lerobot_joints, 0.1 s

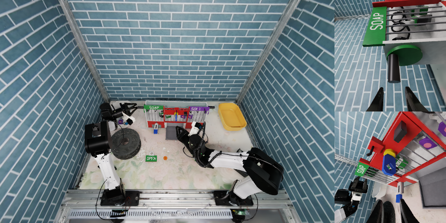R joints 49 89 36 42 23 63, 333 -17 186, 89 43 -17, 10 -53 -84, 26. L joints 15 122 70 54 76 89, 497 264 202, 47 -88 1, 4 1 -100, 32. Camera -126 60 893, 64 -1 -77, 0 -100 1
{"right_j1.pos": 49.1, "right_j2.pos": 88.5, "right_j3.pos": 36.0, "right_j4.pos": 41.9, "right_j5.pos": 23.1, "right_j6.pos": 62.7, "right_grip.pos": 28, "left_j1.pos": 14.9, "left_j2.pos": 121.6, "left_j3.pos": 70.3, "left_j4.pos": 54.1, "left_j5.pos": 76.3, "left_j6.pos": 89.5, "left_grip.pos": 34}

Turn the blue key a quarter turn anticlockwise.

{"right_j1.pos": 52.2, "right_j2.pos": 90.0, "right_j3.pos": 39.5, "right_j4.pos": 39.1, "right_j5.pos": 34.1, "right_j6.pos": 50.9, "right_grip.pos": 27, "left_j1.pos": 14.9, "left_j2.pos": 121.6, "left_j3.pos": 70.3, "left_j4.pos": 54.1, "left_j5.pos": 76.3, "left_j6.pos": 89.5, "left_grip.pos": 34}
